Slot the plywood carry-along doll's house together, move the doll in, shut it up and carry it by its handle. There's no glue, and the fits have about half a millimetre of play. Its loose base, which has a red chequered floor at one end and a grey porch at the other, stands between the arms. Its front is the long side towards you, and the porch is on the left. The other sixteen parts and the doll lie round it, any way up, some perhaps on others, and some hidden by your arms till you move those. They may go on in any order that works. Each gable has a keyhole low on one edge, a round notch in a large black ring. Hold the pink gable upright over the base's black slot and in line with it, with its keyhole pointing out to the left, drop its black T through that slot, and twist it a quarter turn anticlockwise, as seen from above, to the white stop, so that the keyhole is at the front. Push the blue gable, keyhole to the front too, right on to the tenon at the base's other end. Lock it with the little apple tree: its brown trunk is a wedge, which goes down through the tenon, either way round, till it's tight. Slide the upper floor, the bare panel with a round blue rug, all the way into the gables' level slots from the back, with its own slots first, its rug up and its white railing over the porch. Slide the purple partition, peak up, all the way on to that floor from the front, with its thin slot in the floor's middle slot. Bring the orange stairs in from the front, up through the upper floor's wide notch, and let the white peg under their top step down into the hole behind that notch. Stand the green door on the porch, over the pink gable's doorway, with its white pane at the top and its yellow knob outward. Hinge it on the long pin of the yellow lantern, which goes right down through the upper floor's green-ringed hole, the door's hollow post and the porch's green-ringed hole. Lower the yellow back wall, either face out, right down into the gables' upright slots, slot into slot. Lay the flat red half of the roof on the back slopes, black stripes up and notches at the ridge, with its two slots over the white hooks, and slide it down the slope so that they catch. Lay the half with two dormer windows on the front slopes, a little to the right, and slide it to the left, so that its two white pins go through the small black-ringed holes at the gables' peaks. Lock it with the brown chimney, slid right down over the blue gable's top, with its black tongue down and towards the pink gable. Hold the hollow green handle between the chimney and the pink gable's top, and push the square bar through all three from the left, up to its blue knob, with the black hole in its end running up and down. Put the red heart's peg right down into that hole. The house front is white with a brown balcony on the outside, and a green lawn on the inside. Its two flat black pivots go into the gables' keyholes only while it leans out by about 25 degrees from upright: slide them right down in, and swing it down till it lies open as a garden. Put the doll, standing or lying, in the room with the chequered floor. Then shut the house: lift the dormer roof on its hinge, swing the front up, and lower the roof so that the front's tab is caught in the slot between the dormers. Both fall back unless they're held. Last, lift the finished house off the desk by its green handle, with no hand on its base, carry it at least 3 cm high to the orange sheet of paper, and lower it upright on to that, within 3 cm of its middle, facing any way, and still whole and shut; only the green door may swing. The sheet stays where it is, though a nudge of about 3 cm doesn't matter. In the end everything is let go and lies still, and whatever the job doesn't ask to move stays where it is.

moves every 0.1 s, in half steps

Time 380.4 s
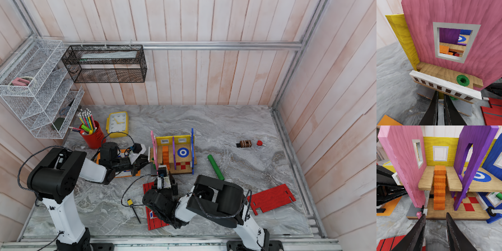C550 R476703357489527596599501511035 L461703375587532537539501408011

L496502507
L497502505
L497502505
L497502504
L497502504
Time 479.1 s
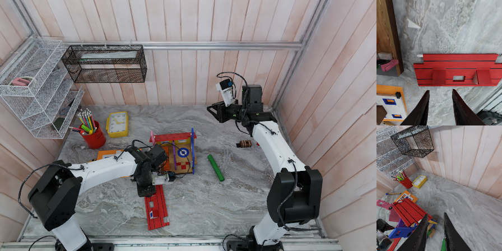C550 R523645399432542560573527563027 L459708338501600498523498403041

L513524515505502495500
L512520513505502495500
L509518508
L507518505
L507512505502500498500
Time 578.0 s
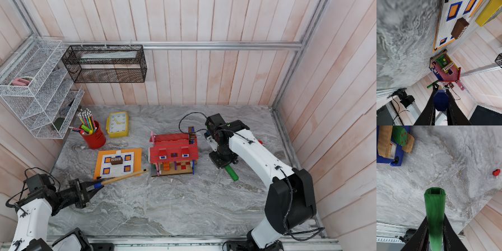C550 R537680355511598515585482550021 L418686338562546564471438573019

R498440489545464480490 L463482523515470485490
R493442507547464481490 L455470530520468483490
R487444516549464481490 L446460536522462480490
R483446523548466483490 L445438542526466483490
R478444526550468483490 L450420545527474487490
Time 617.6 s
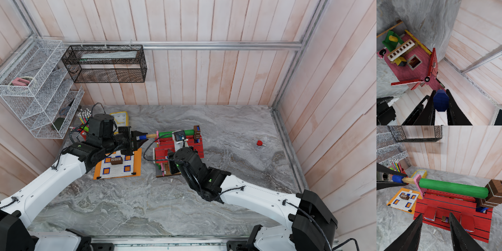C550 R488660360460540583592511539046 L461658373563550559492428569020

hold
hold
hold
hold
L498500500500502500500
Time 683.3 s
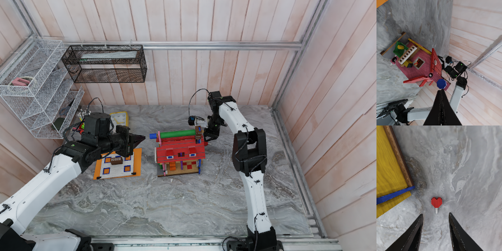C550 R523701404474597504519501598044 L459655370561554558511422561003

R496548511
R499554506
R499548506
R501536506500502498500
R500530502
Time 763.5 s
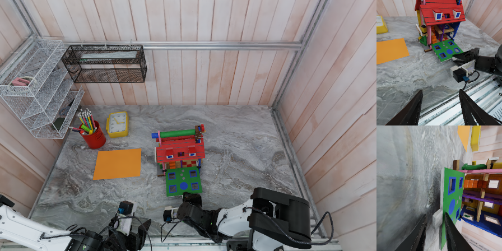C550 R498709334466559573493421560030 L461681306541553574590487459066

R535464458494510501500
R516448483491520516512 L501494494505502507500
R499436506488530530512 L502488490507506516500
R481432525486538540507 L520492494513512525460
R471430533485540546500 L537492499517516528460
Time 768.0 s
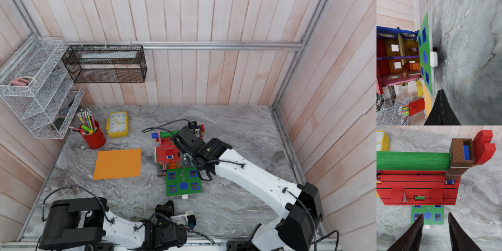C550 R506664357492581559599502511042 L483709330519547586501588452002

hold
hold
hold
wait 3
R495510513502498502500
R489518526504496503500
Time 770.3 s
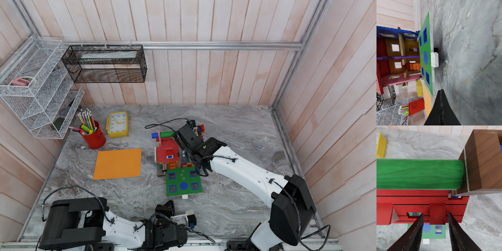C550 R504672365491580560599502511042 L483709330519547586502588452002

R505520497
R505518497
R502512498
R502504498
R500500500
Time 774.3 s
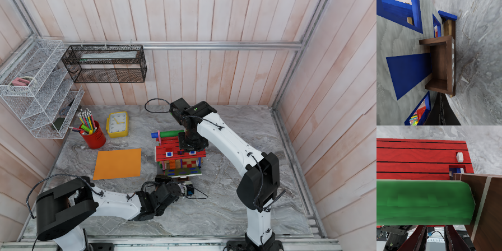C550 R505668363498599516600501510026 L481700356515549586498587451002

L517464518502504488500
L515466517502506490500
L512466521502504490500
L508466522502504490500
L509468518502504490500
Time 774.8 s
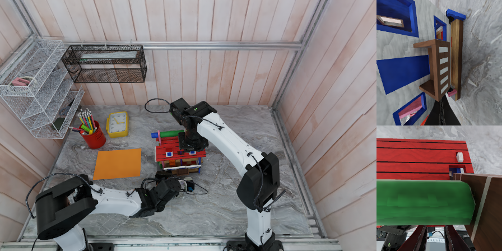C550 R505668363498599516600501510026 L481698358515549586499587451002

L510472512502504490500
L513472507504506491500
L513472505504506491500
L513474505502506490500
L511474504502504488500
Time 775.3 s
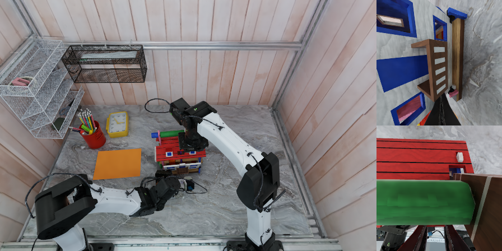C550 R505668363498599516600501510026 L481698359516549586499587451002

L511474504502504488500
L509480504504502491500
L505488503
L504498503
L500502500
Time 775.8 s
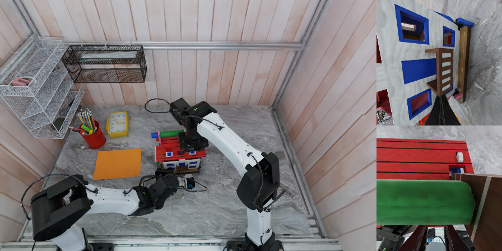C550 R505668363498599516600501510026 L482694360519547586502588452002

hold
L498504500
L498504500
L498504500
L498504500
L498504500
L498504500
L498504500
L499502506
L498500510499502504500
L500500510
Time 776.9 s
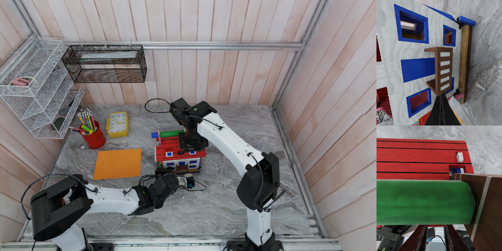C550 R505668363498599516600501510026 L482694361519547586502588452002

L502500511
L504498513
L504498513
L503498515
L506500509
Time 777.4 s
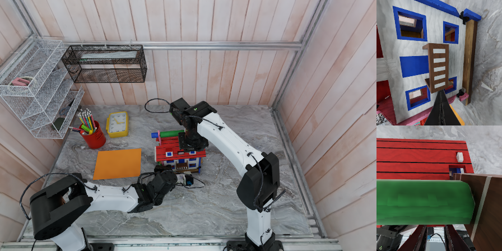C550 R505668363498599516600501510026 L481694363519547586501588452002

L507502505
L507502504
L507502504
L507502504
L505502503
L505504503
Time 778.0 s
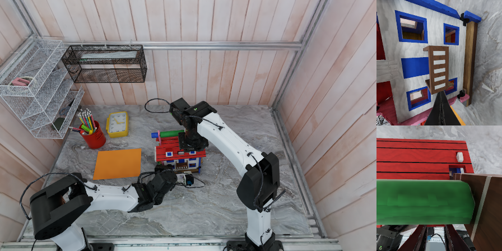C550 R505668363498599516600501510026 L481694363520547586501588452002

L504504503
hold
hold
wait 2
R494500511511500504490
R488498520525500507490
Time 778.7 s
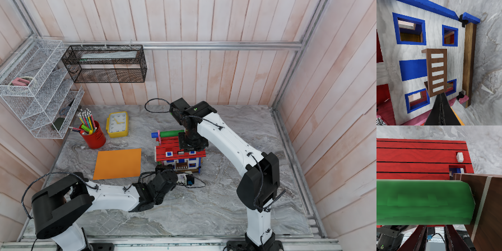C550 R505668363497598517600501510026 L482694363520547586501587452002

R490502518533500507490
R492504521539502508490
R492504521542502506490
R492504519542502506490
R493502517537502507490
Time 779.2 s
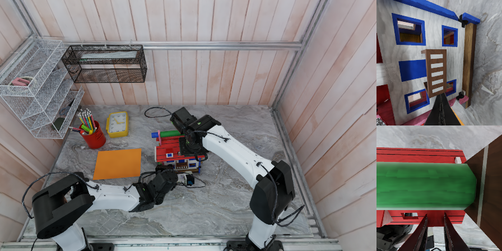C550 R505671364495593535599501511026 L482694363520547586501587452002

R495502515535502507490
R495502513531502506490
R496502511527502505490
R496500511526502505490
R496500509526502505490
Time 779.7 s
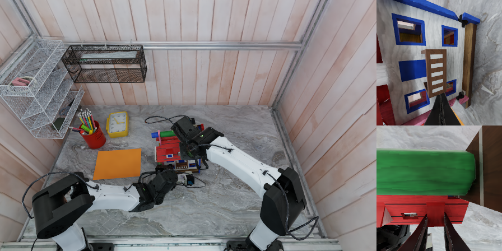C550 R505673364493587548599501511026 L482694363520547586501587452002

R496500509527502505490
R496500509527502505490
R499502506522502504490
R500504502516500501490
R500506498512500500490
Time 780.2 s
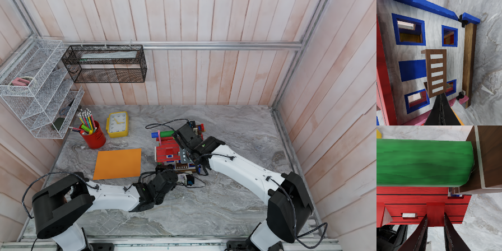C550 R505674365493581557599501511026 L482694363520547586501587452002

R501504496510500502490
R503504496506500501490
R500502498
hold
hold
hold
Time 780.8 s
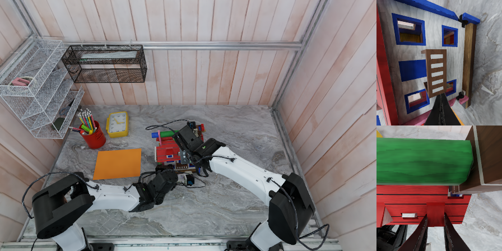C550 R505674365492580559599501511026 L482694363520547586501587452001

hold
hold
hold
hold
hold
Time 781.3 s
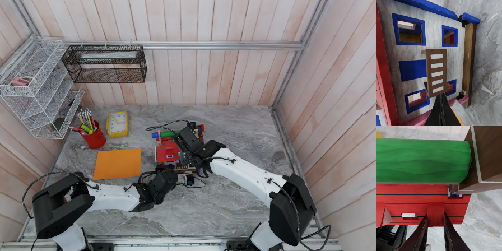C550 R505674365492579560599501511026 L482694363520547586501587452001

hold
hold
R500502498500500500518
R500504498500500500517
R500502498500500500513
R499492504
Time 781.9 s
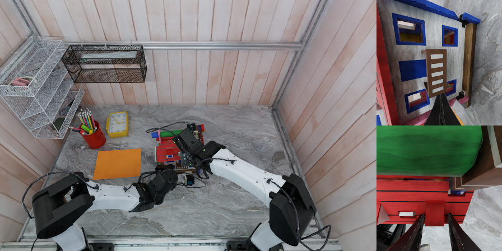C550 R505676364493580559599501511042 L482694363520547586501587452001

R499490504
R499490504
R499492504
R499492504
R499492504
R499492504
R499492504
R499492504
R499492504
R499492504
R499494504
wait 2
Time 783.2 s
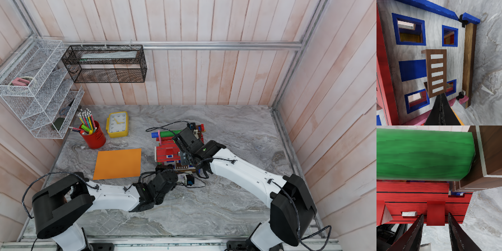C550 R505674364492580560599502511042 L482694363520547586501587452001

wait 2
R509490484497502495500 L491496482500496502500
R517480467495502493500 L483492462497494504500
R521460455491500492500 L478482445496496507500
R523446447489498492500 L483480433494500509500
R548456452485502493500 L492468437493506515500
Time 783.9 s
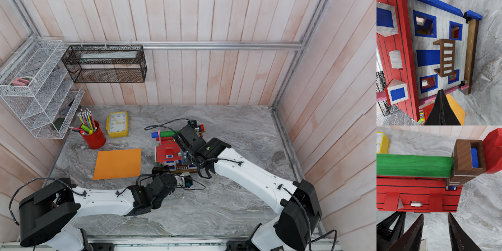C550 R506665360491579560599502513042 L479688358516545588501589454001

R576476456481504492500 L492460447494510519500
R585498460477504491500 L494458458494510521500
R585512460475504491500 L505438473498514520500
R574522457477502493500 L516426483502516521500
R571528453477502493500 L519420487504520523500
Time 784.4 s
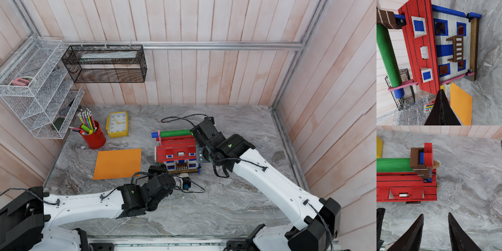C550 R520659356493582556600503507042 L477676354515545588492589456001

R557532458479500494500 L519438487502518521500
R546542462481500494500 L516438493502520523540
R539550467483500495500 L513436498502520523540
R541558467482500497500 L513422507504522523524
R532548474484500497500 L513434505501520516500
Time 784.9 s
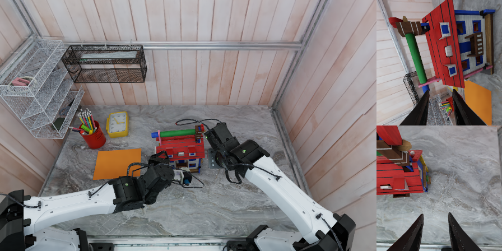C550 R529662351496585553600503504042 L478663355515542589481590461042

R523542478488500498500 L498442512497520514500
R514542482488498498500 L485450515495520513500
R514548482489500496500 L476448520493522513500
R511540486489500496500 L467460522491520504500
R504532489492498498500 L459478520488520498500
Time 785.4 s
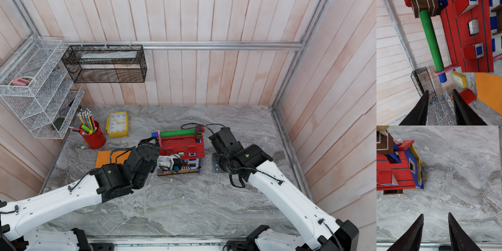C550 R533666349497586550600502502042 L468650363514541590476590463044

R502524492492498498500 L456496518487520495500
R502524492492498498500 L455522510483520493500
R502524492492498498500 L457546502479520492500
R502524492492498498500 L459560500478518489500
R502520492492500498500 L487546495481520492500
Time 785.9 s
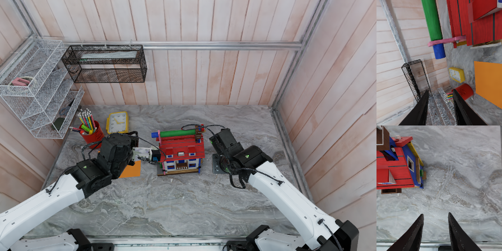C550 R533667348497587549600502503042 L451652369513545588481588457044

R499512496 L490544488482518488500
R500508498 L487550485481516484500
R500508498 L467562483478512479500
R500508498 L476552487479512482500
R500506498 L485548485474506475500
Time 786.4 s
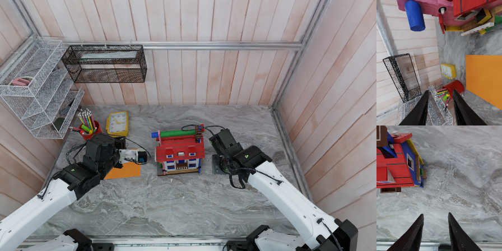C550 R533668348497588548600502503042 L439660369513552585488585449044

R500504498 L487550481468500467500
L514532489458492465500
L548510495452488466500
L587482501460494474500
L602470500471498480500
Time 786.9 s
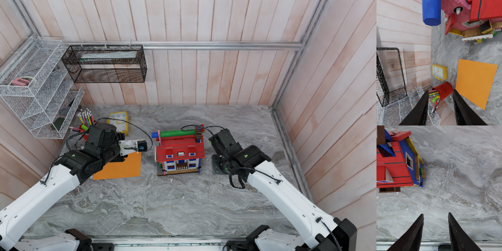C550 R533669348497588548600502503042 L442659371514563576506576436044

L598476491476500487500
L569492489479498494500
L567492489482498497500
L574492486484500497500
L593484486486502497500
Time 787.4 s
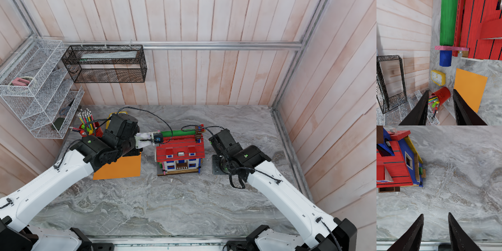C550 R533669348497588547600502502042 L456653372515567573509572432044

L576488487488504498500
L574492484488502498500
L577496481490502500500
L594492480490504500500
L584500478490506498500
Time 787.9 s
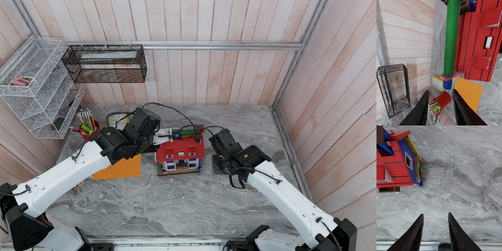C550 R533669348497588547600502502042 L471648371516567572509572431044

L571506481492506498500
L560512483492504498500
L564510486492506498500
L564510486492506498500
L556512485492508498500
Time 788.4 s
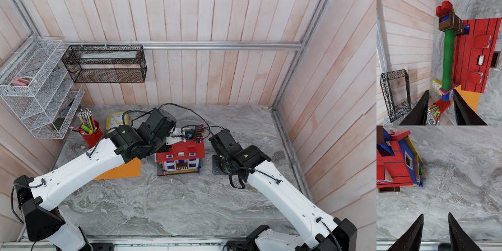C550 R533669348497588547600502502042 L480647371517567573509572431044

L546514485492506498500
L539518487492506500500
L538520491492508500500
L538522493492508500500
L538524493492508500500
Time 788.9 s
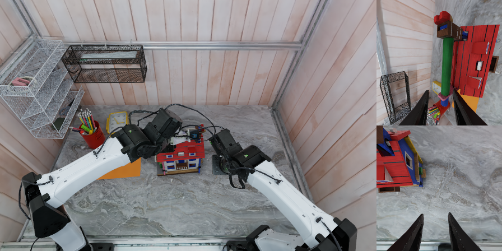C550 R533669348497588547600502502042 L484647371517567572509572431044

L540522494492510498500
L538518491494510499500
L535514489495510497500
L533512488495510497500
L533512488495510497500
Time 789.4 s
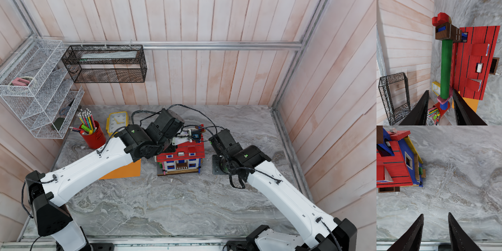C550 R533669348497588547600502502042 L485649372517567572508572431044

L531514488494510499500
L531514488494508499500
L529512489494508499500
L520508494495506497500
L509502496496504497500
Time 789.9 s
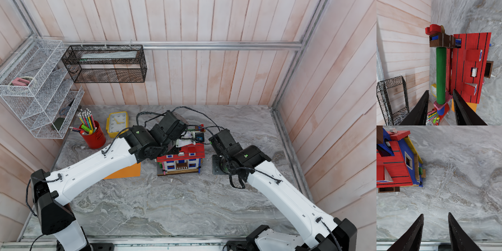C550 R533669348498588547600502502042 L489650371519569570506571429044

L503498496
hold
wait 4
L503508515500500498500
L509516528500502498500
L511516527
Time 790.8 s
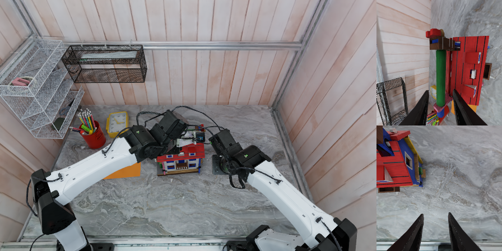C550 R533669348498588547600502502042 L490651371521569570506570429044

L510524533
L508524530
L508524530
L507524528
L504524523
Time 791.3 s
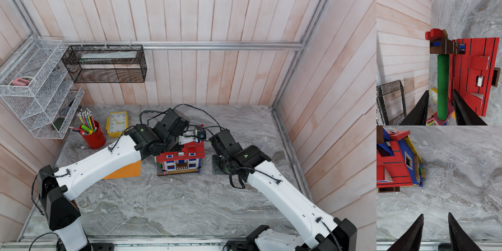C550 R533669348498588547600502502042 L491654376522568570506570429044

L502526521
L498528518
L497534518499500506500
L495540517496498507500
L495538513496498507500
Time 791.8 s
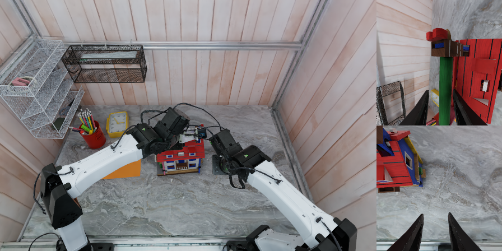C550 R533669348498588547600502502042 L492655378522568570507571430044

L494534509497498505500
L495524507
L493520507
L493522507
L493522505
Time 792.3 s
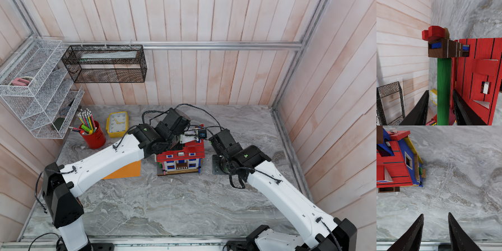C550 R533669348498588547600502502042 L492657378521568570506570429044

L493520505
L497514504
L500506502
hold
hold
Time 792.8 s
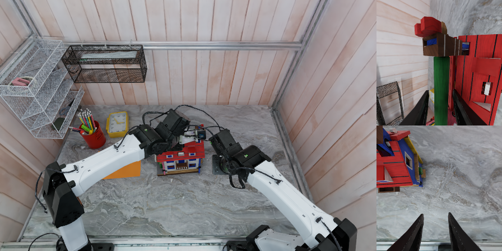C550 R533669348498588547600502502042 L491658379521569570506570429044

hold
L500502500500500502466
L500502500500500502466
L500502500500500502482
L498500500500500502489
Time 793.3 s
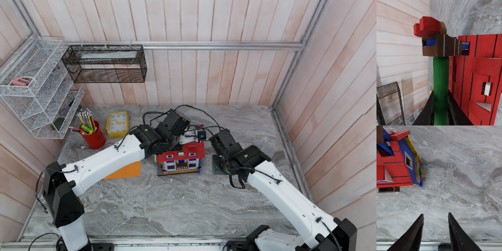C550 R533669348498588547600502502042 L492659379521569570506570429022

L498500500500500500489
L500500500500500500489
hold
L498500500
L496496497498500502490
L495490495497500504490
L493482495
L493472495497500504490
L493460495
L491448494497500504490
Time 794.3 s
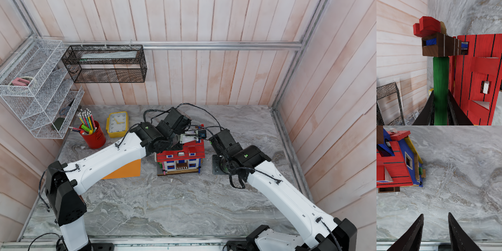C550 R533669348498588547600502502042 L492658379520572567505568426022

L491434494
L489420496
L490406500511500498490
L491394504518498493490
L492396509520498490490
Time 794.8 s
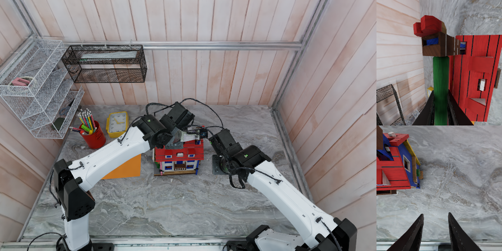C550 R533669348498588547600502502042 L491657377516578561500561421022

L496398511523498486490
L499400514525498485490
L501400516528496483490
L501400516528496483490
L501400516528496483490
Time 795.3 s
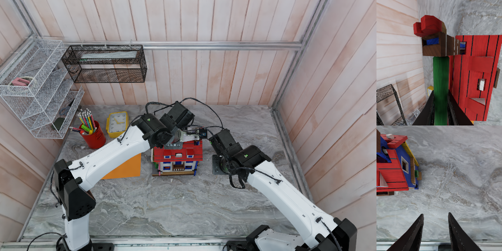C550 R533669348498588547600502502042 L491657376516579560499561421022

L501402516526496483490
L503408517526496483490
L501424515522496484490
L498444508517496487490
L499458504512498490490
